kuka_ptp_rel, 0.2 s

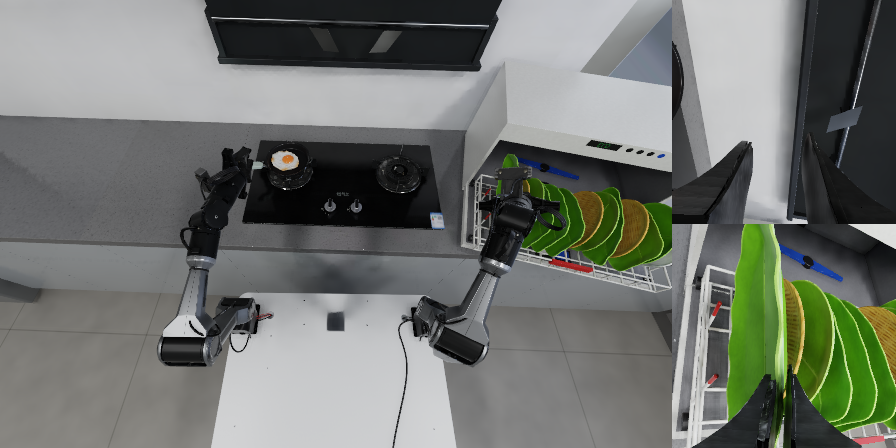R joints -25 58 -81 -16 65 -17, 219 -450 284, 59 -56 -58, -31 -82 48, 4. L joints 0 56 -59 -41 19 -53, 331 245 301, 97 -19 -13, 13 -2 99, 30. Camera -177 6 865, 48 0 -88, 1 -100 1

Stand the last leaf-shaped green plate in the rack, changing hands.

R: PTP_REL {A1 1.37, A2 0.01, A3 2.70, A4 -1.43, A5 -0.69, A6 2.17}
R: GRIP(0.0)
L: GRIP(29.7)
